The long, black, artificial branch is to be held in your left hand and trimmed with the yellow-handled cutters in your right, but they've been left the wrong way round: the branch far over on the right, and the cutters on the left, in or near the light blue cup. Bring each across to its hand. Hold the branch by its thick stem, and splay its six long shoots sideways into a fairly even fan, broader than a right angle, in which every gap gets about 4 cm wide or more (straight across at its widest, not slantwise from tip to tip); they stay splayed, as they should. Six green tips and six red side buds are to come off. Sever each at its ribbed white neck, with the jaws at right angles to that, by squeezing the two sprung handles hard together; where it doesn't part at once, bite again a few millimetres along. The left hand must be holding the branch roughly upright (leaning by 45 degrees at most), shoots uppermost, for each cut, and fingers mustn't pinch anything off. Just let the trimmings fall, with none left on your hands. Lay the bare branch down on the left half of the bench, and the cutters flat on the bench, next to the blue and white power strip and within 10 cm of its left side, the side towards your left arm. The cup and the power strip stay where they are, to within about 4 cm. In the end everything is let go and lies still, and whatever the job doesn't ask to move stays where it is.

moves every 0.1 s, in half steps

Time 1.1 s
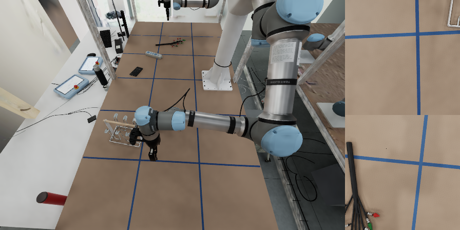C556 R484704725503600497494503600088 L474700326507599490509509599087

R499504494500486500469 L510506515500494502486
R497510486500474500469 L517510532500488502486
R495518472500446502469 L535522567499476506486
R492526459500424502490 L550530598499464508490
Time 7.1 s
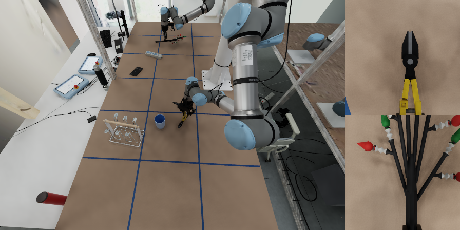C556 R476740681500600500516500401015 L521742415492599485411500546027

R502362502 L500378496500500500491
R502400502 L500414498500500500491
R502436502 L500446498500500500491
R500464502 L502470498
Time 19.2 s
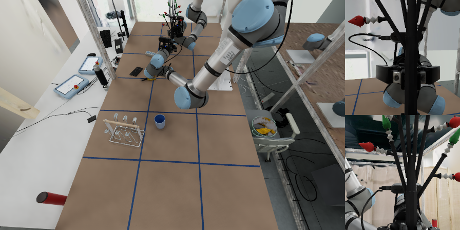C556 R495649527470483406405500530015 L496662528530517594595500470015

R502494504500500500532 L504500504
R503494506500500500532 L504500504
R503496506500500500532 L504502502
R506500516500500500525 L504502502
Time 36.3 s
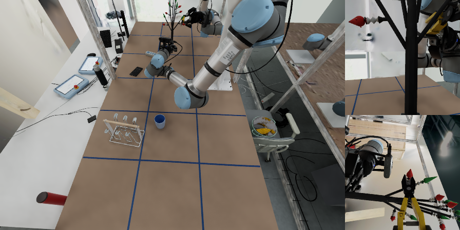C556 R517629551426480435519402508039 L496662529530517594595500469015

R521536490523512570505
R519538490523510570500
R513534491520510562500
R509528493517508555500
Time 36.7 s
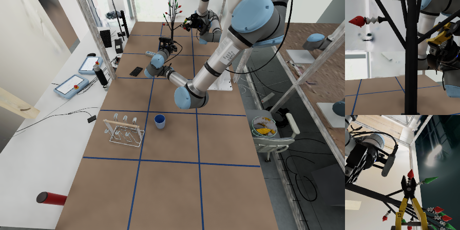C556 R520634549432464436549413497044 L496662529530517594595500469015

R504518498509506533460
R502510502504502516460
R500504504501500506460
hold
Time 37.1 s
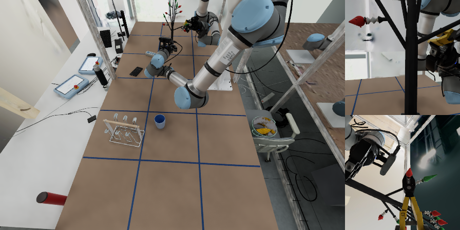C556 R520635549435459436557418494032 L496662529530517594595500469015

R498502502500500500467
R498502502500500500470
R498502502500500500470
R498500502500500500470
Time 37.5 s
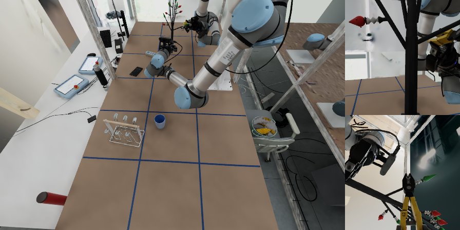C556 R520635549435459436557418494030 L496662529530517594595500469015

R498500502500500500514
R498500502502500500514
R500500502502500500520
R500500500502500500520
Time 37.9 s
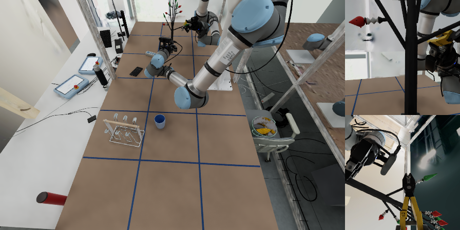C556 R520636550435460436557418494038 L496662529530517594595500469015

R503500512500500500518
R506500522500500500505
R512502539497500492500
R515502553494500484500
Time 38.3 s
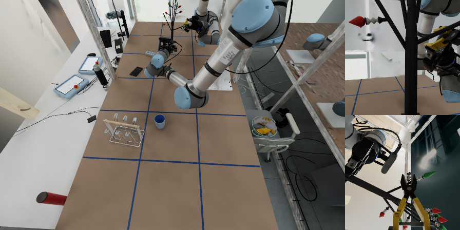C556 R520636552435460436556418494051 L496662529530517594595500469015

R519500546486500463500
R520498538480498444500
R518496522475498426500
R519494512472496416500
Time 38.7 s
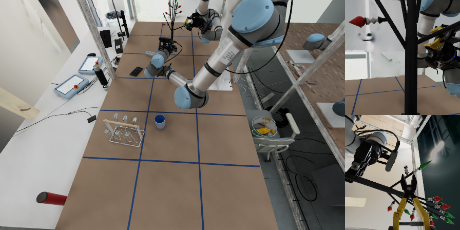C556 R522635557428470438539408500051 L496662529530517594595500469015

R518492504471496410500
R518490500469496407500
R518490494469498407500
R517488490469498405500
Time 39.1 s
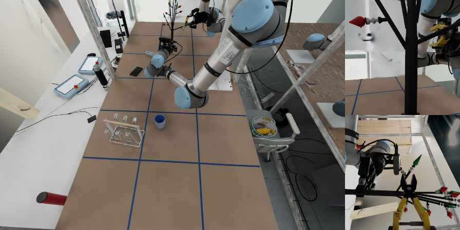C556 R524634557421492439501401512051 L496662529530517594595500469015

R513488489474498418500
R511490487477498430500
R507492491483500451500
R505496493489500469500
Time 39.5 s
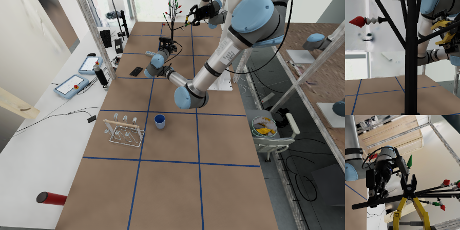C556 R525633556422509438471407522051 L496662529530517594595500469015

R504498496494500482500
R504500498497500492500
hold
hold
